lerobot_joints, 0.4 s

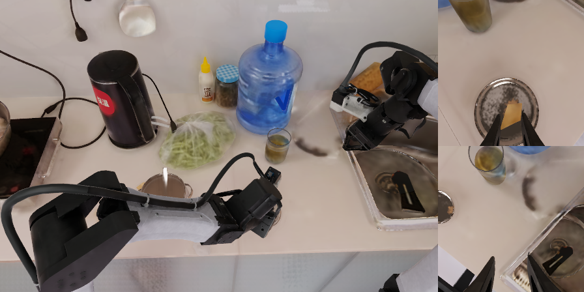R joints -4 96 88 -68 -13 -43, 355 -293 173, 25 22 -94, 67 -75 0, 36. L joints -63 106 58 -1 -14 -19, 248 -76 49, 52 -46 -72, -63 -77 3, 23. Camera -103 43 725, 64 -2 -77, -3 -100 0
{"right_j1.pos": -3.6, "right_j2.pos": 95.7, "right_j3.pos": 87.9, "right_j4.pos": -68.4, "right_j5.pos": -13.4, "right_j6.pos": -43.5, "right_grip.pos": 40, "left_j1.pos": -62.9, "left_j2.pos": 105.8, "left_j3.pos": 57.7, "left_j4.pos": -0.6, "left_j5.pos": -14.2, "left_j6.pos": -18.5, "left_grip.pos": 25}

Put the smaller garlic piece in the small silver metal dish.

{"right_j1.pos": -3.6, "right_j2.pos": 95.7, "right_j3.pos": 87.9, "right_j4.pos": -68.4, "right_j5.pos": -13.4, "right_j6.pos": -43.5, "right_grip.pos": 40, "left_j1.pos": -63.0, "left_j2.pos": 107.6, "left_j3.pos": 55.2, "left_j4.pos": -0.6, "left_j5.pos": -14.3, "left_j6.pos": -18.4, "left_grip.pos": 41}
